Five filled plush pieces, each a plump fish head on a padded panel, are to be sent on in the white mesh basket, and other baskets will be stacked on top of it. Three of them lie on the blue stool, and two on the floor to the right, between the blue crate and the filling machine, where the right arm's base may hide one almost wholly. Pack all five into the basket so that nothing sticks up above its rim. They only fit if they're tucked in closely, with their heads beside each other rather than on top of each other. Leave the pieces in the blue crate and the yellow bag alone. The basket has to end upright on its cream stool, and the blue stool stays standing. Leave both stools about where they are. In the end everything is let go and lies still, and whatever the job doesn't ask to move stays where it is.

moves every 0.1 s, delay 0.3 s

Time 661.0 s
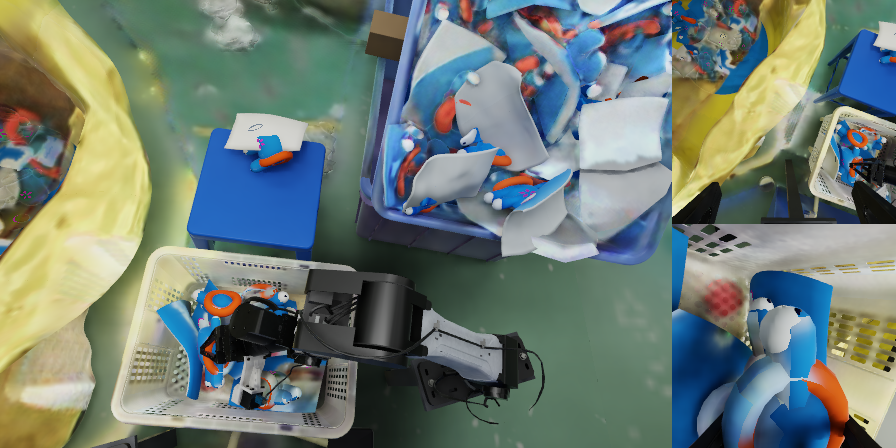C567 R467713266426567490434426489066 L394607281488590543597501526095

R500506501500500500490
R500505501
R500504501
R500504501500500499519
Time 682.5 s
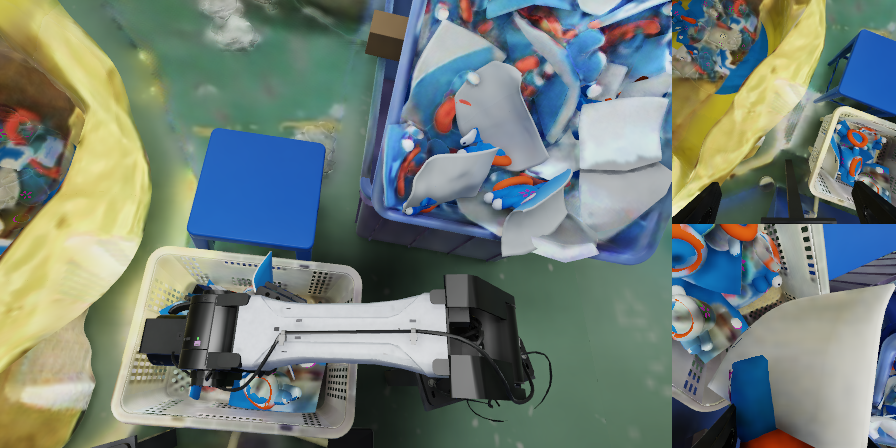C567 R500660274524593528538464585064 L394607281488590543597501526095

R520500498498501489490
R520500498498501489490
R520500498498501489490
R519500498499501489490
R516500498499501490490
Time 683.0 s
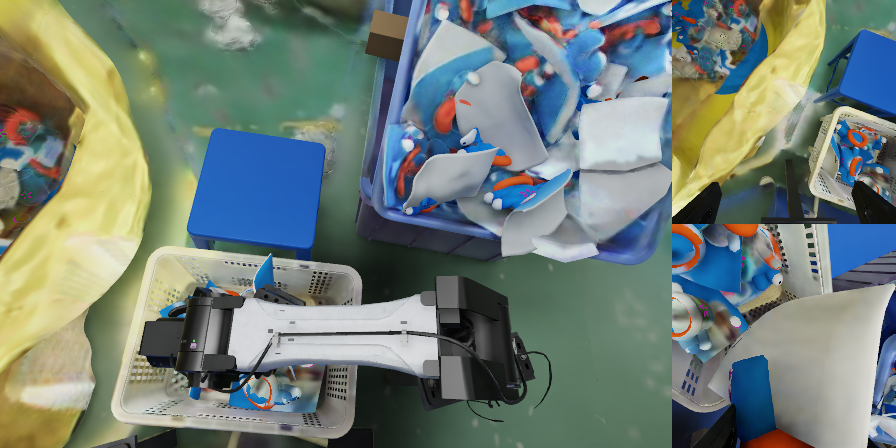C567 R500662274526592528537463585064 L394607281488590543597501526095

R512499499499501493490
R507497500500501496490
R503496500
R501497500
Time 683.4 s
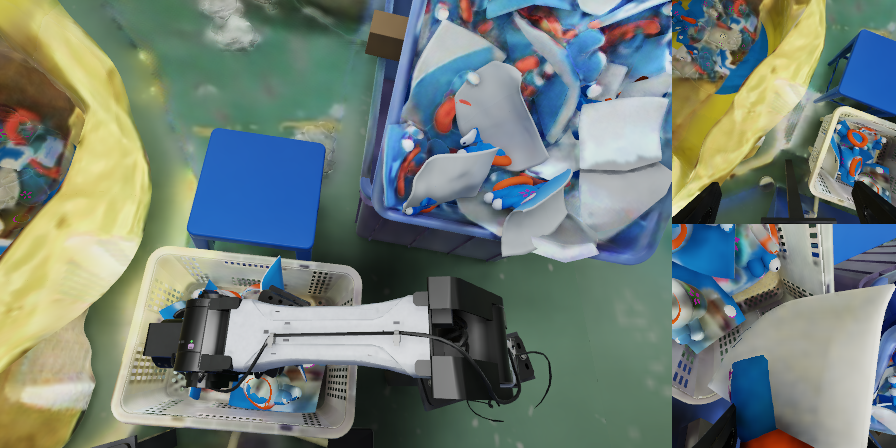C567 R503662274533591527535462586064 L394607281488590543597501526095

hold
hold
hold
R499508503500501498490
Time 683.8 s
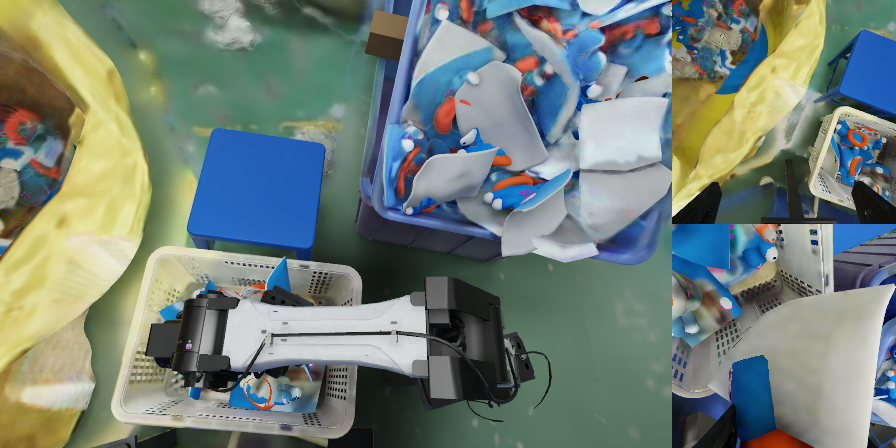C567 R505662273536590527534461585064 L394607281488590543597501526095

R500516505499503495490
R500525505499503492490
R501532504498503490490
R499537502498503489490
R497540500498503490490
R494543500499503493490
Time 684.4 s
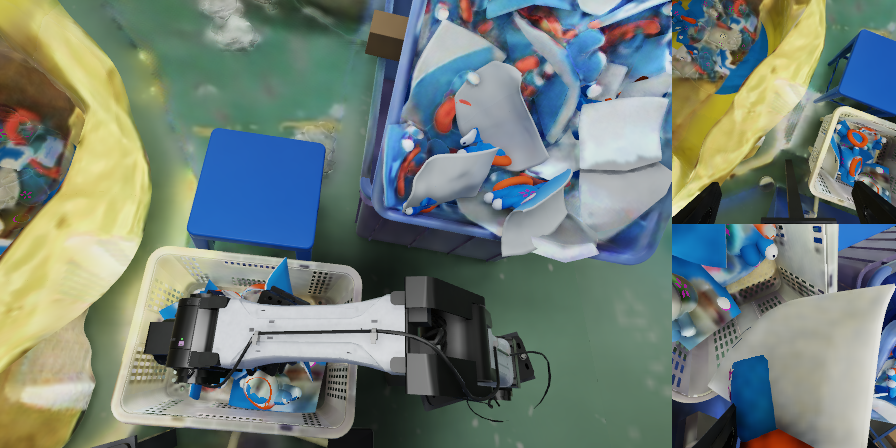C567 R504666274540588526534459585064 L394607281488590543597501526095

R494545500499503496490
R492538500
R493540501500502500490
R496541501
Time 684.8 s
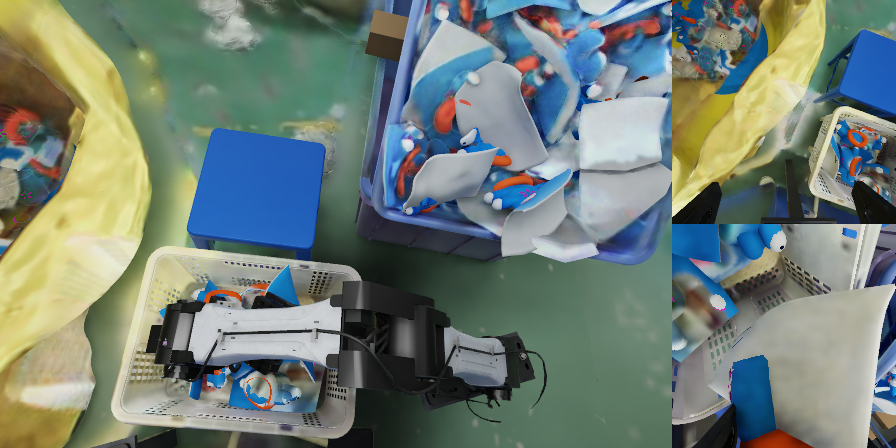C567 R504679274551583524531457585064 L394607281488590543597501526095

R498535501499501500490
R500535501
R501533501
R502529501
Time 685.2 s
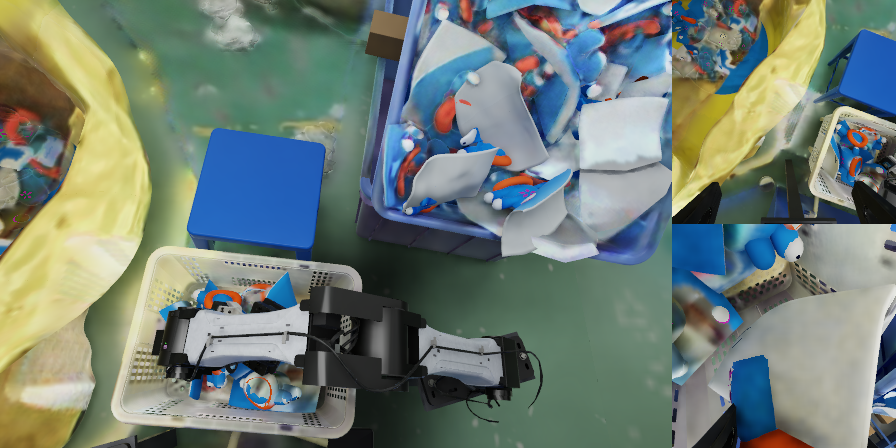C567 R503690274553582523531456584064 L394607281488590543597501526095

R503527500
R504524500
R504522500
R505520500499501498490
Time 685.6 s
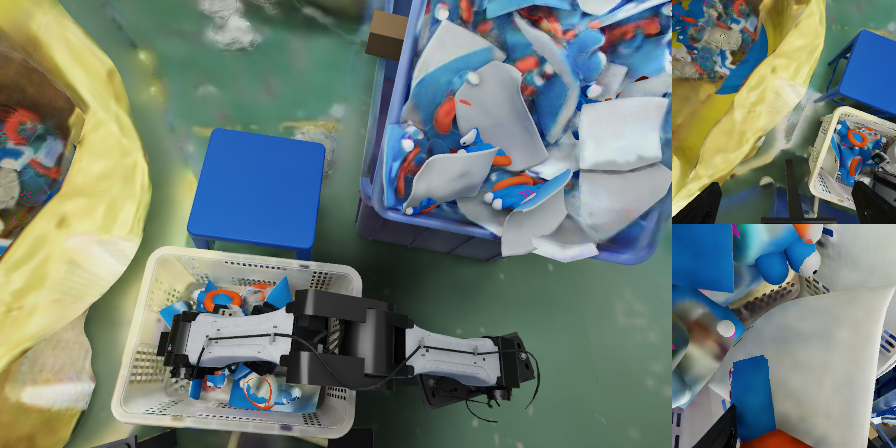C567 R502698274552582523531456584064 L394607281488590543597501526095

R507518500499501497490
R508516500499500497490
R507515500499500497490
R505512500
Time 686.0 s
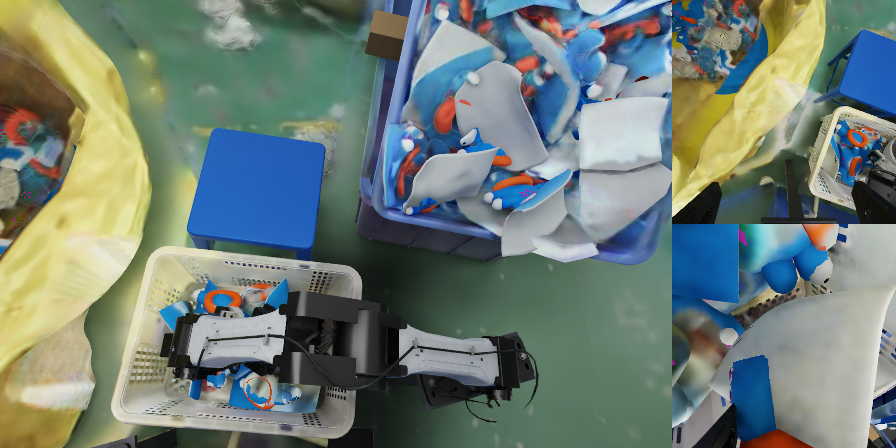C567 R502702274553582523531456584064 L394607281488590543597501526095

R507512500
R506512501499500497490
R505510501
R505509500
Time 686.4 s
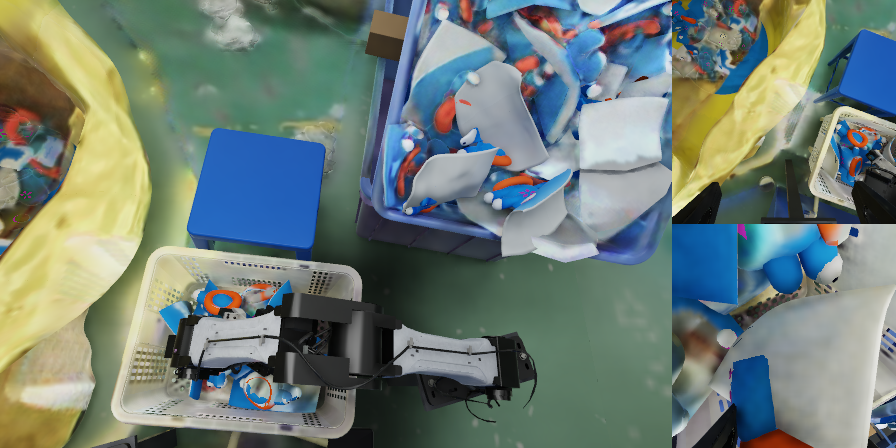C567 R504705274554581523530456584064 L394607281488590543597501526095

R504507501500500498518
R503505501500500499518
R503505501500501499516
R503505501
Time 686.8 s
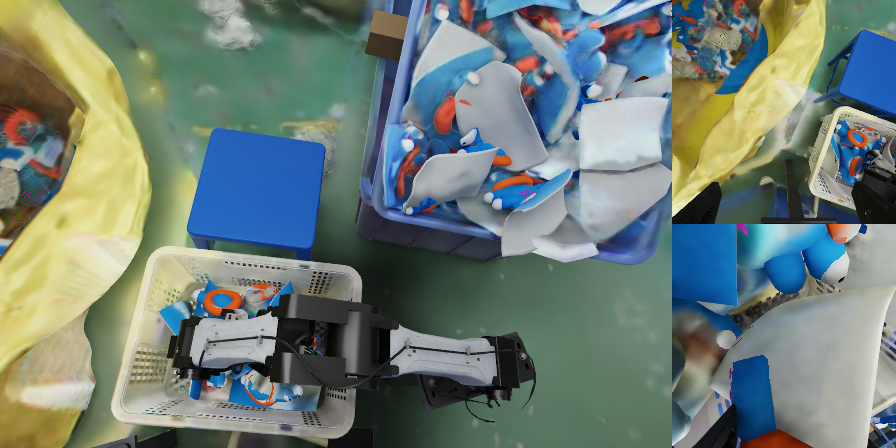C567 R504706274555580523530455584064 L394607281488590543597501526095

R503505501
R502504501
R501502501
hold
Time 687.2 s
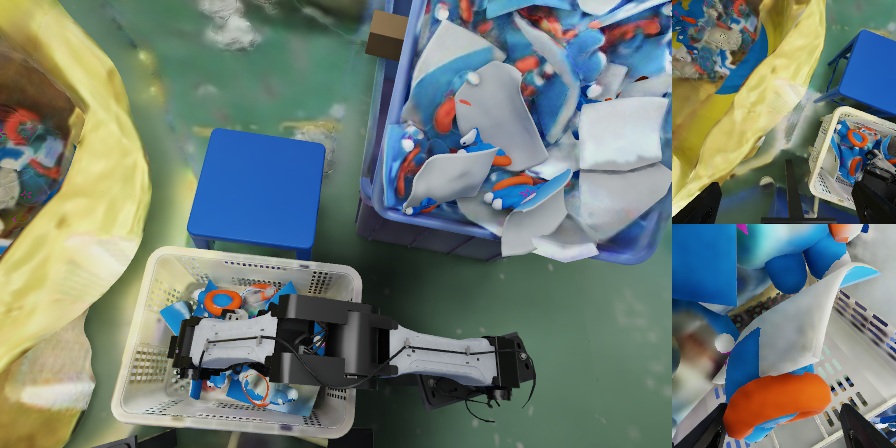C567 R505707274556580523530455584080 L394607281488590543597501526095

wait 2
R497488495500499500500
R494475490
R491466486
R490459483
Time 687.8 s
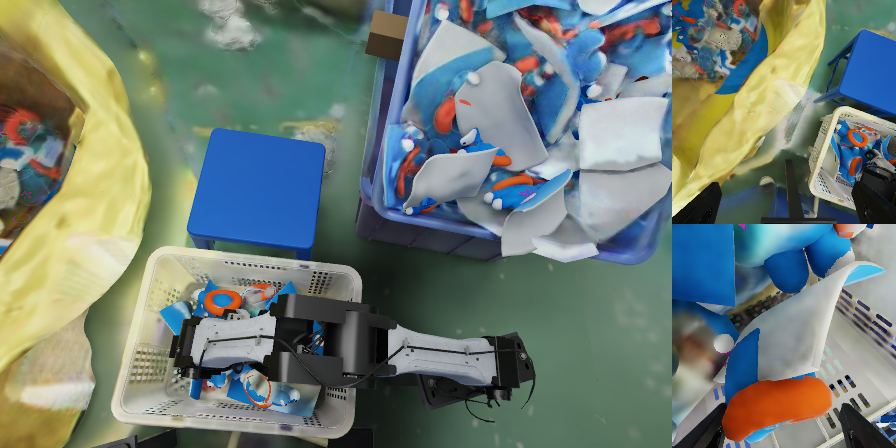C567 R505708274556580522530455584080 L394607281488590543597501526095

R486456478499499502500
R483454476499500504500
R489450481500501507500
R497447486501502508500
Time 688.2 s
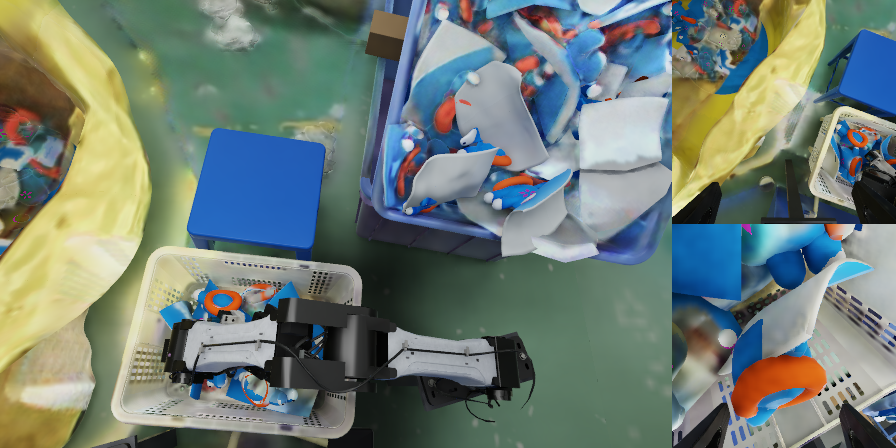C567 R503704272557579523530455584080 L394607281488590543597501526095

R510443506503506511500
R516442524504510515500
R524443534505512517500
R525444542506514519500
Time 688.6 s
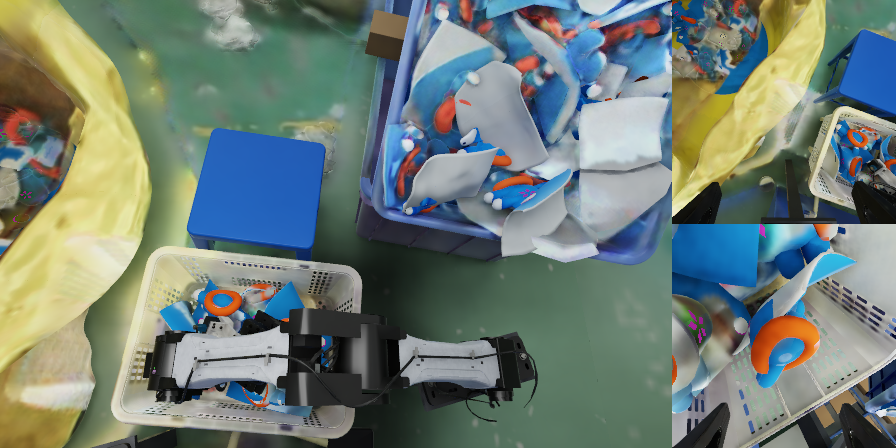C567 R500693268552582523533456583080 L394607281488590543597501526095

R526447541506512519500
R526450539506510519500
R528452538506510518500
R529452538506509518500
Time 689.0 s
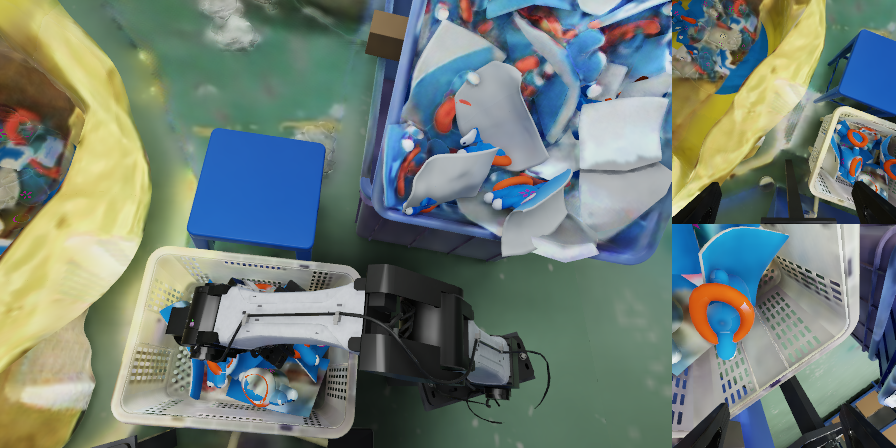C567 R510676278545587519551458575080 L394607281488590543597501526095

R530453537506509518500
R530453536506508518500
R530454534505508519500
R530456532504508519500
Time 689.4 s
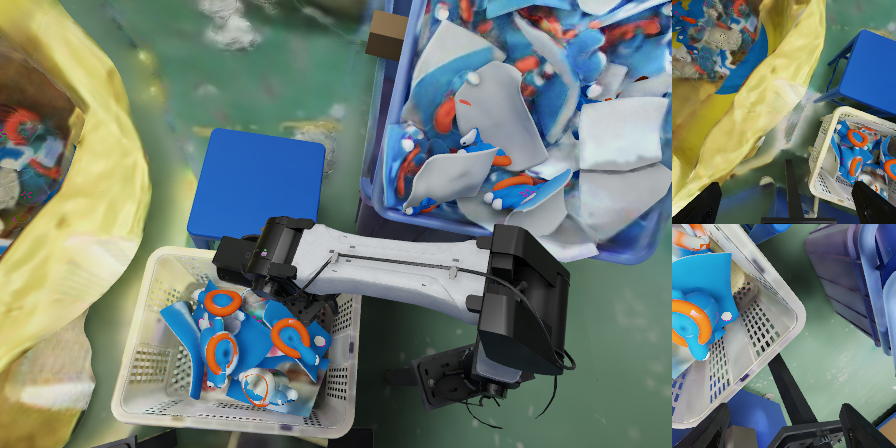C567 R521662291532593517569464563080 L394607281488590543597501526095

R529453531505508520500
R526449531506507521500
R526450532507507520500
R524450534507507520500
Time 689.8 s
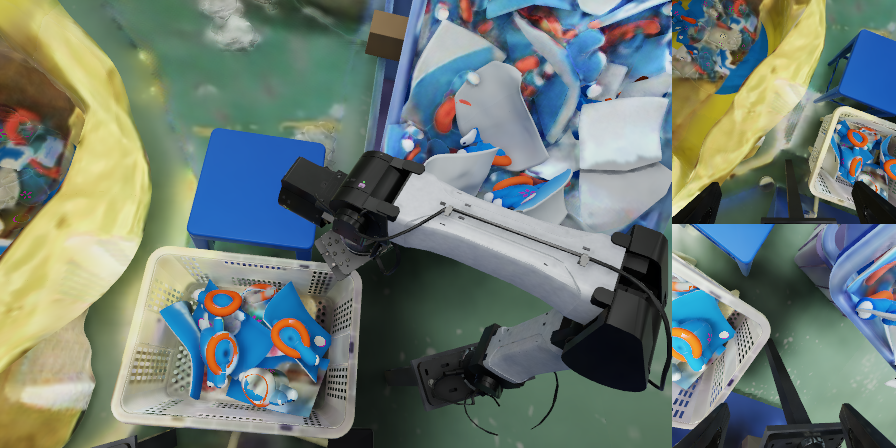C567 R532648304518597518584475548080 L394607281488590543597501526095

R523456534507507519500
R521461532507506517500
R518463529508504516500
R515462526509503516500
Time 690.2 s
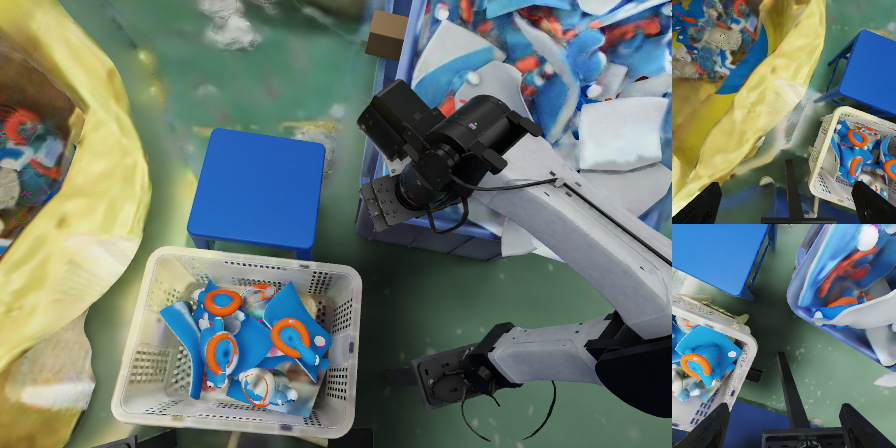C567 R544634316504597522594489532080 L394607281488590543597501526095

R509467520509501513500
R504474513508499510500
R499481507507498507500
R498484505506498506500
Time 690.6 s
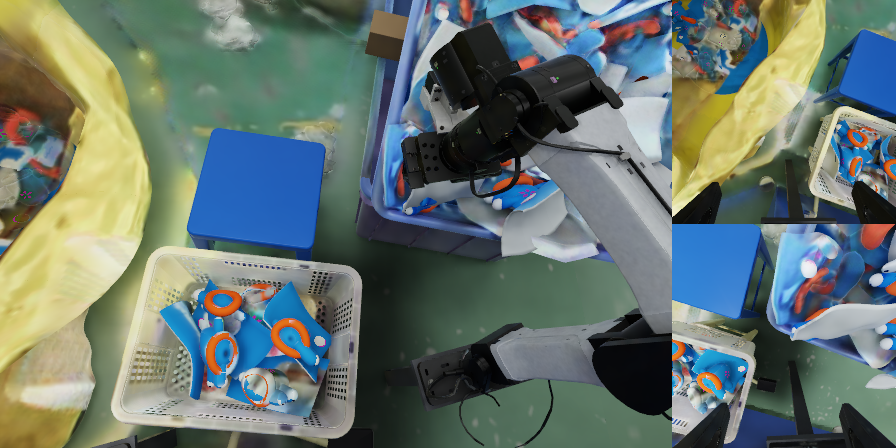C567 R554626326496597526598499518080 L394607281488590543597501526095

R499484507507499505500
R500483508507499505500
R500483508507499505500
R497484507507498505500
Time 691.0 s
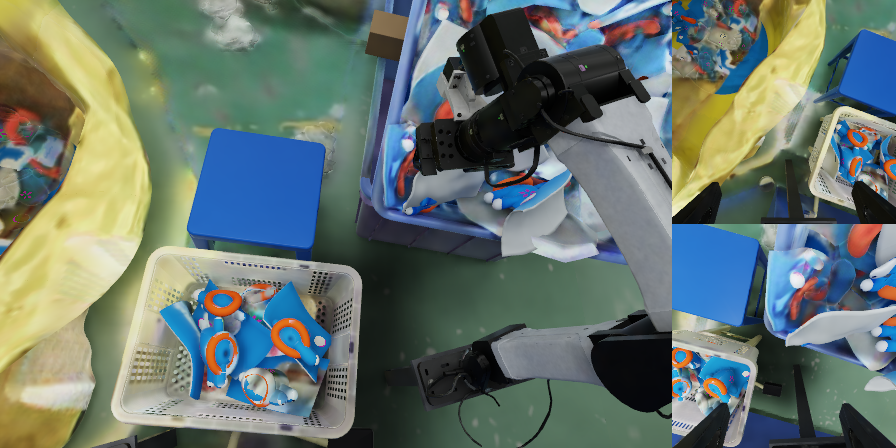C567 R557624329493596527599503515080 L394607281488590543597501526095

R495486505506497504500
R493487504506496504500
R493487504506496503500
R494488504506496503500
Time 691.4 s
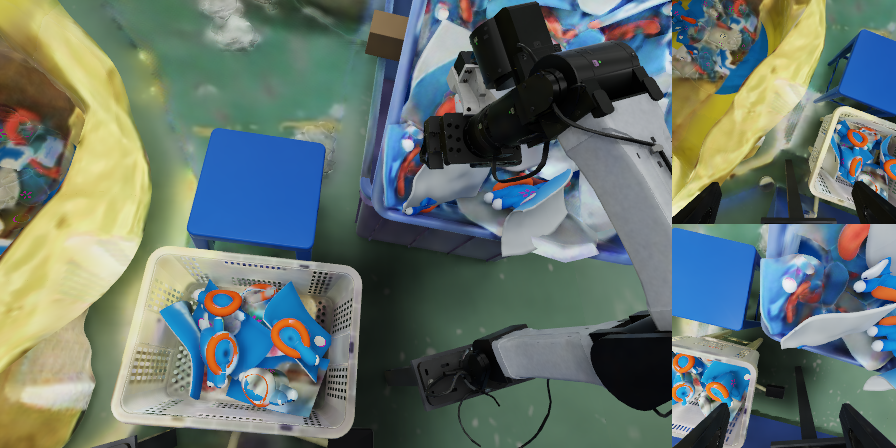C567 R559623330493596528599504512080 L394607281488590543597501526095

R494488504506496503500
R494489504506497503500
R495490504505498503500
R497492503505498502500
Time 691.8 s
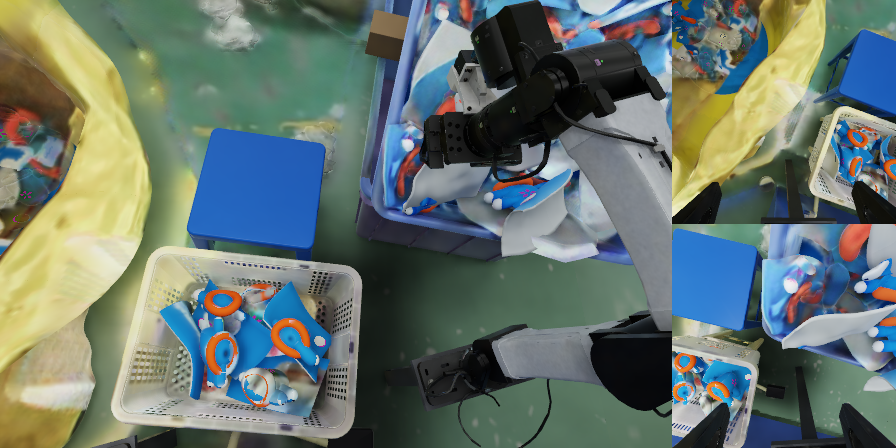C567 R558622330492596528599505513080 L394607281488590543597501526095

R498494502503499501500
R499498501
hold
hold
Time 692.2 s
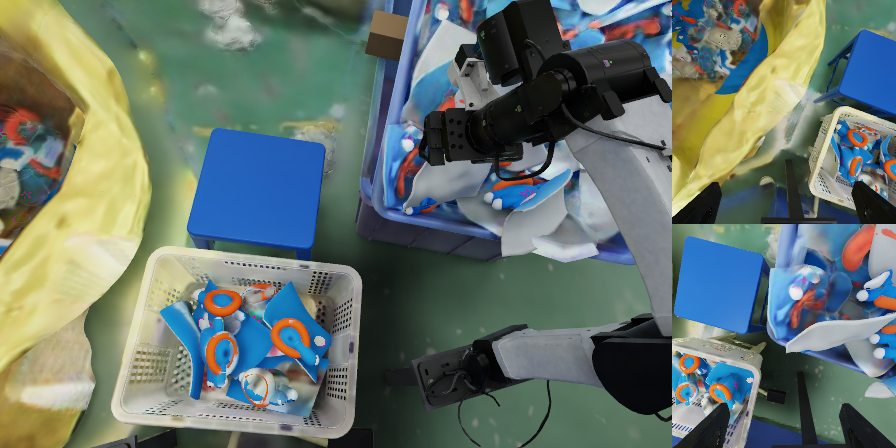C567 R557620331489594532599506515080 L394607281488590543597501526095

hold
hold
hold
hold
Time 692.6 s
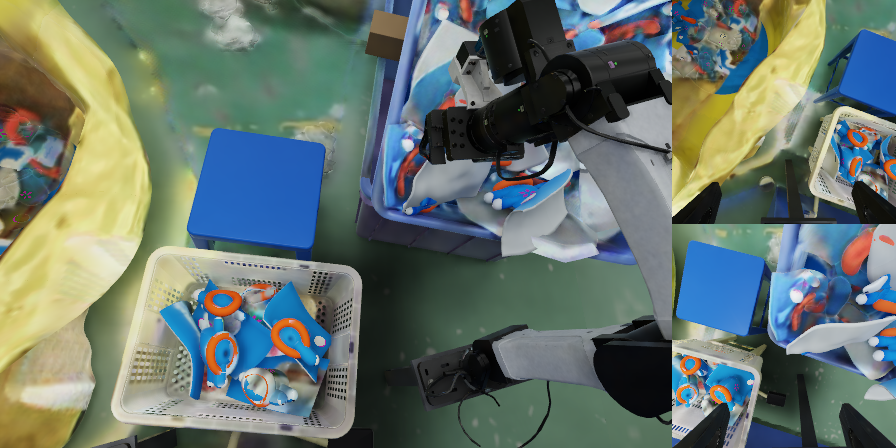C567 R557619331489594533599507515080 L394607281488590543597501526095

hold
hold
hold
hold
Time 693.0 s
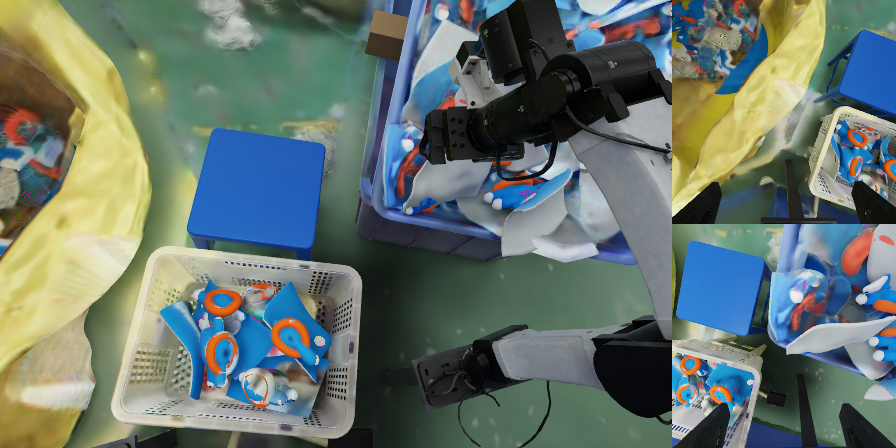C567 R557619331489594533599507515080 L394607281488590543597501526095

hold
hold
hold
hold
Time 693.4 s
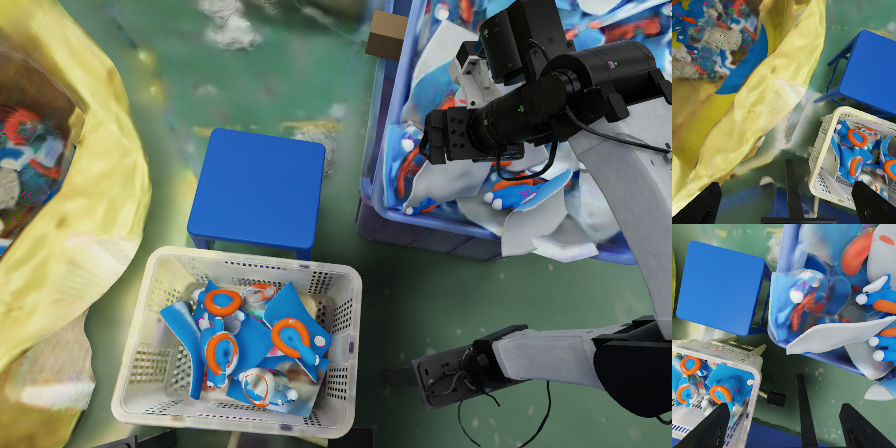C567 R557619331489594533599507515080 L394607281488590543597501526095

hold
hold
hold
hold
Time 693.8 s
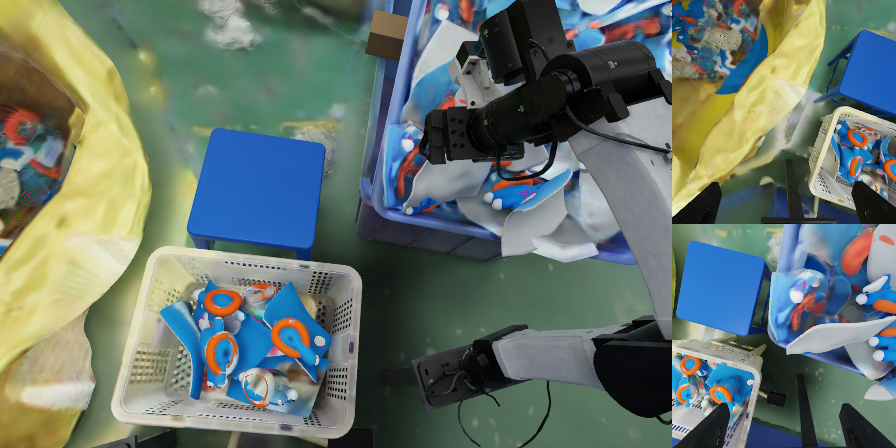C567 R557619331489594533599507515080 L394607281488590543597501526095

done
